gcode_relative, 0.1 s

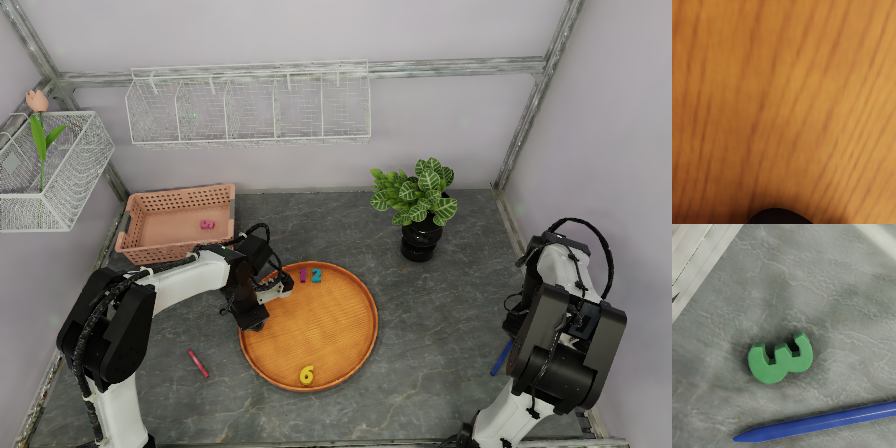R 221 -468 85, -22 -15 -96, -60 80 2, 73. L 312 130 23, 3 -5 -100, -86 -50 0, 45. Camera -121 -68 876, 64 0 -76, -2 -100 -2

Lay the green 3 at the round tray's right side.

T1 G91 G1 X0.0 Y0.0 Z0.0 A0.0 B0.0 C0.0 S73.2
T2 G91 G1 X0.0 Y0.0 Z0.0 A0.0 B0.0 C0.0 S48.3
